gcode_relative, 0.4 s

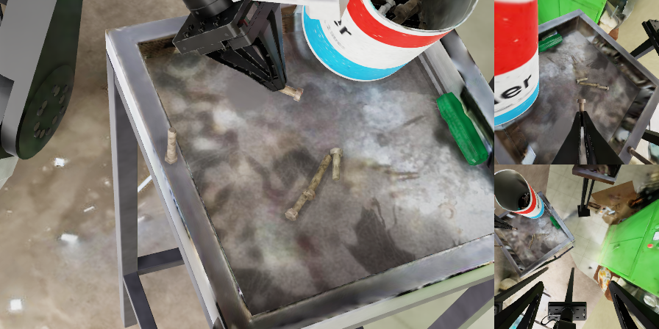R 276 -270 302, 48 0 -88, 2 -100 1, 95. L 431 40 75, -20 -68 -71, -98 9 19, 6. Camera -7 16 692, 49 3 -87, 27 -96 12

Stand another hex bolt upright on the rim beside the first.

T2 G91 G1 X-0.5 Y45.4 Z6.0 A6.9 B14.7 C21.1 S0.0
